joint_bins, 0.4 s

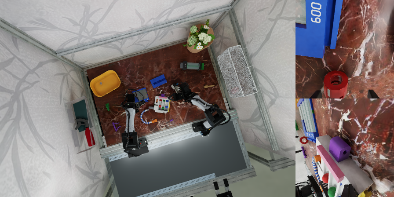R joints 18 105 47 -5 -45 36, 303 -82 38, 9 77 -63, -7 -62 -78, 0. L joints -12 106 69 -57 0 64, 301 242 47, -6 3 -100, -97 -24 5, 54. Camera 285 116 1378, 5 -1 -100, -27 -96 0

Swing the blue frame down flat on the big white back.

128 128 128 128 128 128 0 133 127 127 129 129 139 150
